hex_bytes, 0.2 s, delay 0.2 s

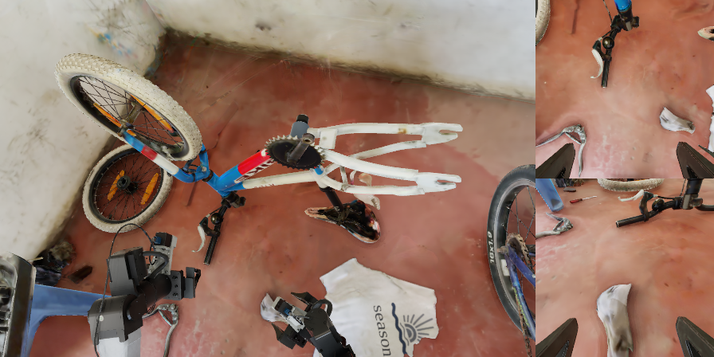R -218 1022 120, -73 45 50, 58 3 81, 92. L -435 817 192, 6 87 48, 99 0 -13, 92. Camera 1128, -23 87 45, 97 25 0

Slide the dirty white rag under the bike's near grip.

7F87DA84182A8297CE000800800800800800800000
